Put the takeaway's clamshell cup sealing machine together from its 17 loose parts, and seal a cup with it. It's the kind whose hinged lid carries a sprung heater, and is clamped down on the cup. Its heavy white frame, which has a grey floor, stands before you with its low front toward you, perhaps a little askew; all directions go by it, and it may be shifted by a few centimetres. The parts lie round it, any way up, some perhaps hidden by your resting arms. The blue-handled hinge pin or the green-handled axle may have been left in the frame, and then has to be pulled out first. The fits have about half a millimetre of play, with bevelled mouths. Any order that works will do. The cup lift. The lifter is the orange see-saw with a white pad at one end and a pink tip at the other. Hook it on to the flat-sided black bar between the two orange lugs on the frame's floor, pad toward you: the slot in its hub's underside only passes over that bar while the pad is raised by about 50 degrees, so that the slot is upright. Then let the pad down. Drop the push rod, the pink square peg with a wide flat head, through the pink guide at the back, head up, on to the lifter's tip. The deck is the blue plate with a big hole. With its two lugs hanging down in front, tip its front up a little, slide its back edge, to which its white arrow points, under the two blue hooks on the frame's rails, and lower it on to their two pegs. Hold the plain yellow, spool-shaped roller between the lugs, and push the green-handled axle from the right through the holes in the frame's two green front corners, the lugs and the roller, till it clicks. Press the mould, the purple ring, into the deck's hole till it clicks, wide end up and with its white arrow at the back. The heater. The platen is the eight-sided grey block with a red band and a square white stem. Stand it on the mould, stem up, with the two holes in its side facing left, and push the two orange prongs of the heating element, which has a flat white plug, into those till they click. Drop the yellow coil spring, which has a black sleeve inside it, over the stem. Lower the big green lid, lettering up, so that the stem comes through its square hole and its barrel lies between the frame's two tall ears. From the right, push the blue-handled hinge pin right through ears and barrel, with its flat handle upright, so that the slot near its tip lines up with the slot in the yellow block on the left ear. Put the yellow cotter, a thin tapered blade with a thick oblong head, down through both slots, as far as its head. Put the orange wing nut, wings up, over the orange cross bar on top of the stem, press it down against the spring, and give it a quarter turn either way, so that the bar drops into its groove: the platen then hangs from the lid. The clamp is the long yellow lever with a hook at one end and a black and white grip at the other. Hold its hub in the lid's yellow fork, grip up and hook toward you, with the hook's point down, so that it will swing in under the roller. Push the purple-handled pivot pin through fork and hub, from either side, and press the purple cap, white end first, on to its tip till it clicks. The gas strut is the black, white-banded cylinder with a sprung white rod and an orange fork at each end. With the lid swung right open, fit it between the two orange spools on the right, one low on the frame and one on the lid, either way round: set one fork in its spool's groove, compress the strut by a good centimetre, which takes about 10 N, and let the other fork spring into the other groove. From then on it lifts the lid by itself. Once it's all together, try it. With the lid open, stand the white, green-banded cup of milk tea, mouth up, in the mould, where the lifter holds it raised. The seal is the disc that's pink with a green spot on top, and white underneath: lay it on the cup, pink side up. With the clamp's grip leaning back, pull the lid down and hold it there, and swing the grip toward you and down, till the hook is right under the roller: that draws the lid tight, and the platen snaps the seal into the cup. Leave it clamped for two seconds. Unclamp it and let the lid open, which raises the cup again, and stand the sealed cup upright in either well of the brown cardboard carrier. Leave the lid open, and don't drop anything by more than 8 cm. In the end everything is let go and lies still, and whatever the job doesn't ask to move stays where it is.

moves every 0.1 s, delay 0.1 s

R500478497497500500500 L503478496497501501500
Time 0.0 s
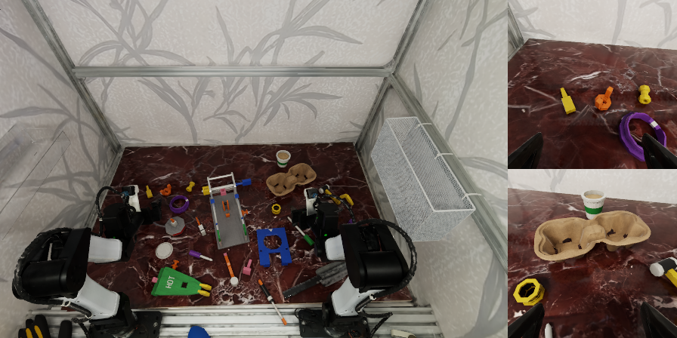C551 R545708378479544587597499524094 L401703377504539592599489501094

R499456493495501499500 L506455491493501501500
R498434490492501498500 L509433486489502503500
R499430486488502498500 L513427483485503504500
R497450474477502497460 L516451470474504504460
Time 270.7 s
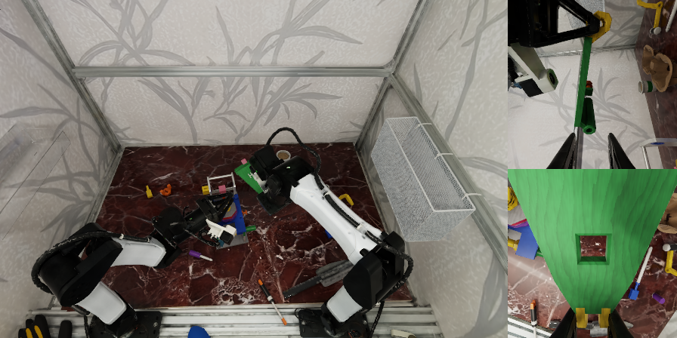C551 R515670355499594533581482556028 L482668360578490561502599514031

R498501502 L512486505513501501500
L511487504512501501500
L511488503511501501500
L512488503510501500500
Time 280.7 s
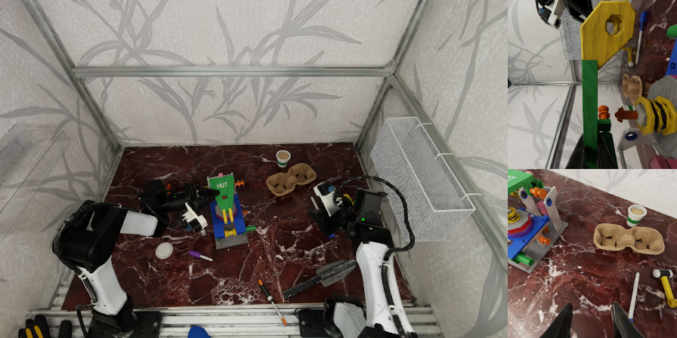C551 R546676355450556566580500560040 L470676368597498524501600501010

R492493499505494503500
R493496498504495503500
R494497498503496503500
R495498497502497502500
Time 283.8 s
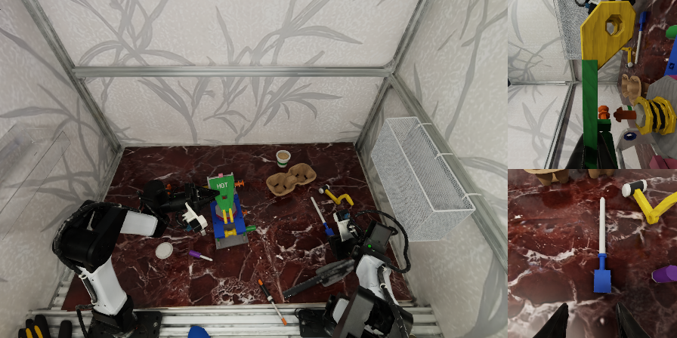C551 R568709347477570567595501531047 L470677368597499524501600500010

R510511500498503497500
R510510500498503497500
R508507499498502497500
R507505499498502498500
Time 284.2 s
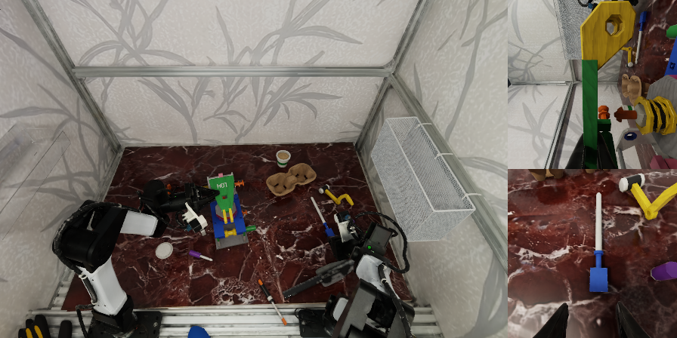C551 R570711347479571567596501529047 L470677368597499524501600501010

R506505499498502498500
R505505498498502498500
R505504498498502498500
R504504498498502498500
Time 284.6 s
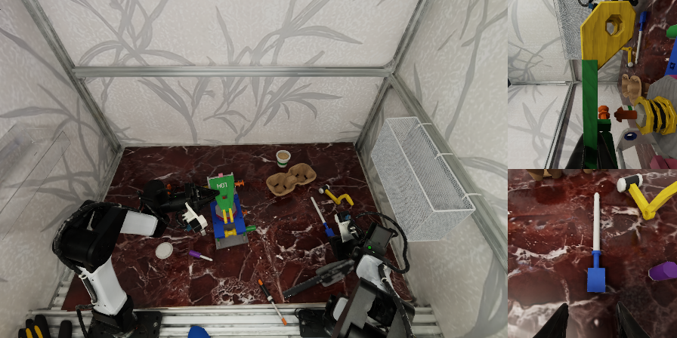C551 R570712347479571568596500529047 L470677368597499524501600501010

R504503498
R502503499
R501502499
hold
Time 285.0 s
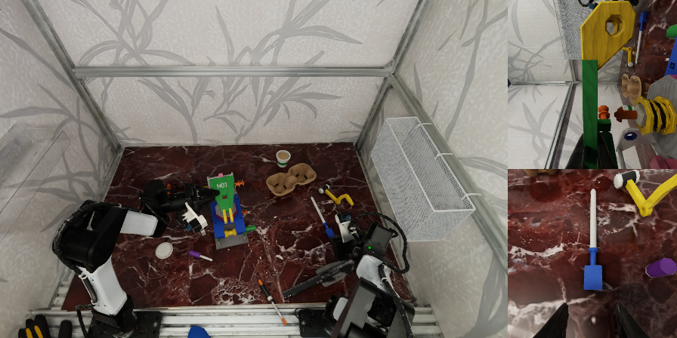C551 R571712347482572567596499528047 L470677368597499524501600501010

hold
hold
hold
R498507506
R497512512
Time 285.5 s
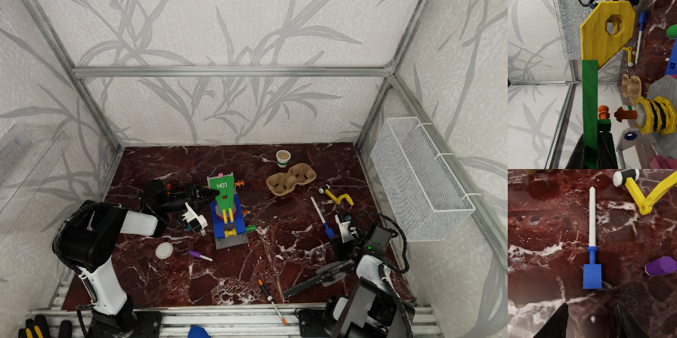C551 R571713347482572567596499527047 L470677368597499524501600501010

R497514515
R498507514
R501501515503501499500
R502500515504501499500
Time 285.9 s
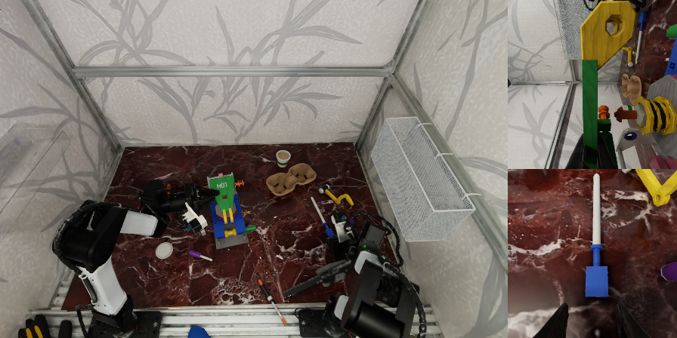C551 R570718349481574565596500528047 L470677368597499524501600501010

R500503514
R500502513
R500501513
R500501512
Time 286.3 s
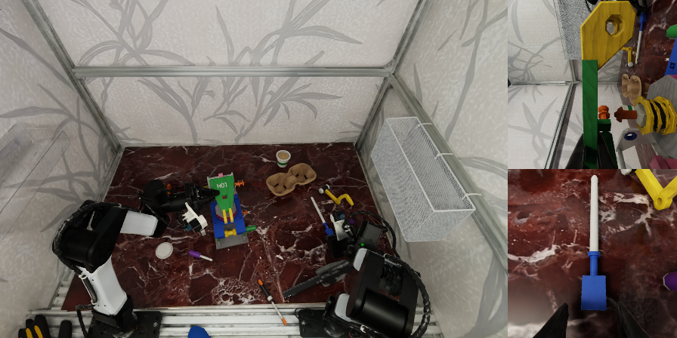C551 R570720352481573565596500528047 L470677368597499524501600501010

R499502511
R500500509
R500498507
R500497505
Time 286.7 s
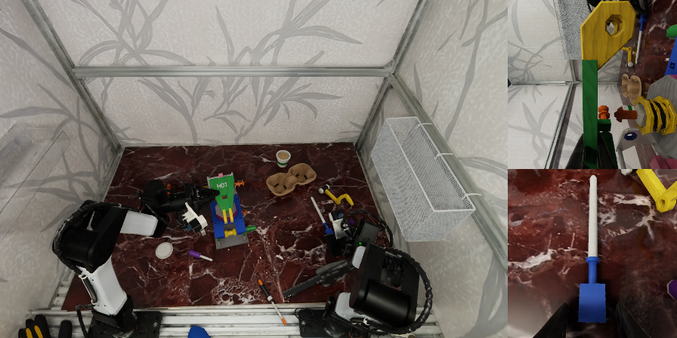C551 R570722353481573566596499528047 L470677368597499524501600501010

R500497504
R499498503
R499498503
R499498503
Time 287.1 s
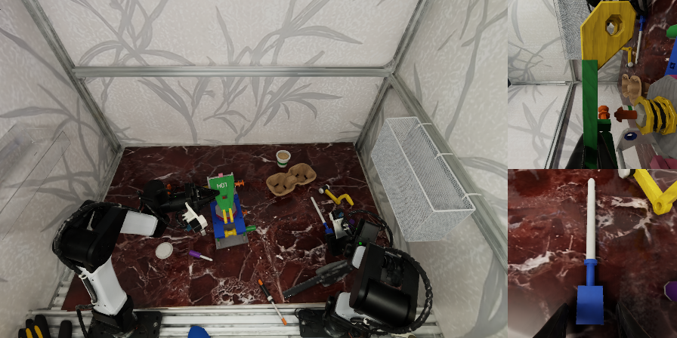C551 R570722354482573566596499528047 L470677368597499524501600501010

R500498502
R500499502
hold
hold
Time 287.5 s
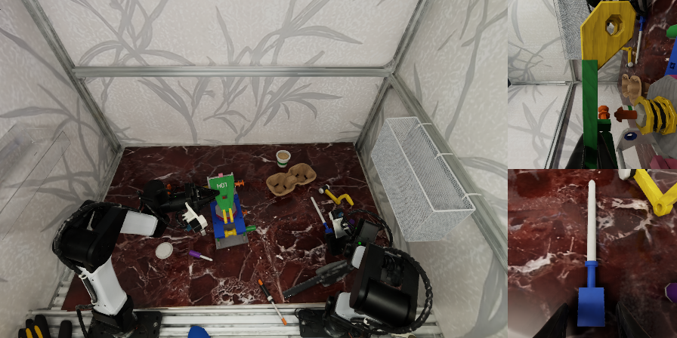C551 R569721354482572567596499527047 L470677368597499524501600501010

hold
R501499501500500500460
R501499501500500500460
R501499501500500500473
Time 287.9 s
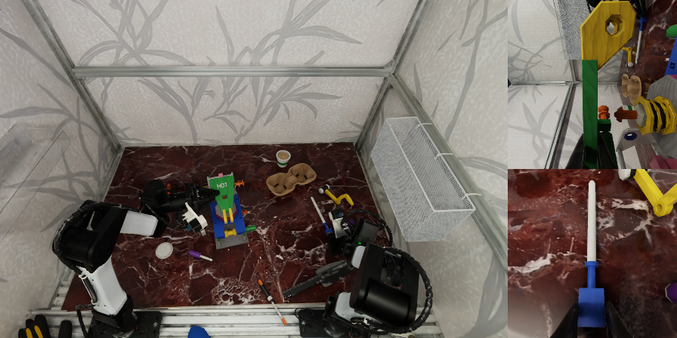C551 R569721354482572567596499527025 L470677368597499524501600501010

R501499501500500500478
R500499501500500500478
R500499501500500500478
hold
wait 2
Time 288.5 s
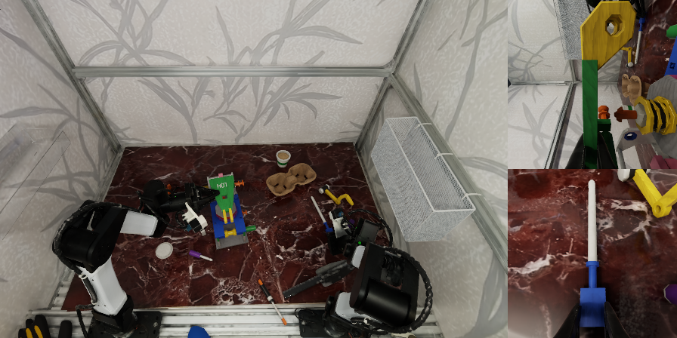C551 R570721355482572567596499527023 L470677368597499524501600501010

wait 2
R500490499
R500480499
R499473501505496497490
R498473501509493495490
